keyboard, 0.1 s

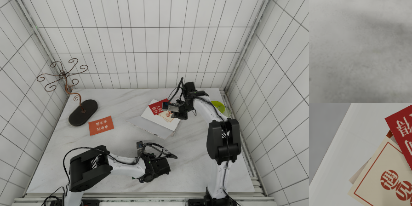R 101 758 554, -48 85 23, 5 -23 97, 25. L -70 862 356, -21 64 74, 95 -2 30, 30. Camera 876, 0 76 65, 100 0 0

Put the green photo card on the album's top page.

R> d2 r3 s10 k1 e2 z6 L> d1 s3 x1
